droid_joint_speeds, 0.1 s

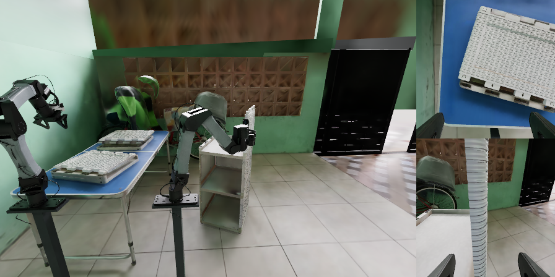R joints -69 102 53 51 -47 0, 285 -702 233, 93 -37 2, -37 -93 2, 67. L joints 14 77 98 -85 7 12, 271 355 302, 45 -2 -89, -1 -100 1, 92. Camera -748 -421 537, 95 -5 -29, -5 -100 0

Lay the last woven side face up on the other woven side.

[0.00, 0.00, 0.00, 0.00, -0.01, -0.02, 0.26, 0.00, 0.00, 0.00, 0.00, 0.00, 0.00, 0.00]
